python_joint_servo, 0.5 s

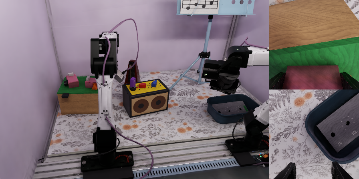R joints 66 62 58 -83 41 100, 168 -210 203, 61 -26 -75, -54 -83 -15, 34. L joints -8 114 105 -80 -19 98, 388 307 156, 5 32 -94, -96 27 4, 52. Camera -568 289 688, 84 -13 -52, -15 -99 1
right.servo_j([1.144, 1.084, 1.012, -1.448, 0.724, 1.743])
right.gripper.move(0.034)
left.servo_j([-0.138, 1.996, 1.841, -1.400, -0.336, 1.714])
left.gripper.move(0.052)

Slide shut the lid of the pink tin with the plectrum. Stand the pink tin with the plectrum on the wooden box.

left.servo_j([-0.131, 2.001, 1.840, -1.379, -0.327, 1.715])
left.gripper.move(0.046)
